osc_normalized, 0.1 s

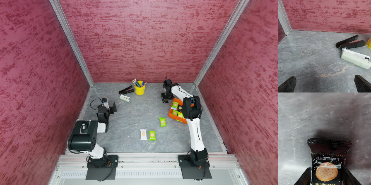R 518 -190 17, 23 3 -97, 12 -99 0, 47. L 397 315 115, 96 5 -28, 7 -100 5, 92. Camera -131 74 893, 64 -1 -77, -1 -100 1

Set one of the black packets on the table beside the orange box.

[-0.007, -0.001, 0.084, -0.002, 0.006, -0.012, -0.04, 0.000, 0.000, 0.000, 0.000, 0.000, 0.000, -1.00]
